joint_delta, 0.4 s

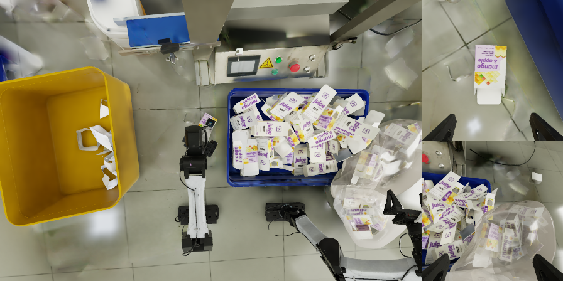R joints -66 89 123 -88 -37 -55, 218 -459 415, 75 -18 -64, -6 -98 20, 95. L joints 2 101 85 -57 11 28, 392 201 148, 28 -18 -94, -47 -88 2, 85. Camera 476 221 1063, -11 -6 -99, 0 -100 6

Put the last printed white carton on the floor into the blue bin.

L502512473568517517501
